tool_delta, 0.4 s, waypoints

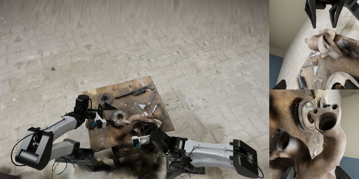R 60 856 337, -55 48 68, -7 -84 54, 63. L -103 827 396, 97 23 4, -16 80 -58, 85. Camera 977, 1 82 57, 100 -2 0

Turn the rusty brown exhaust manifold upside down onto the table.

R496518492467501524501 L505508503502494549501
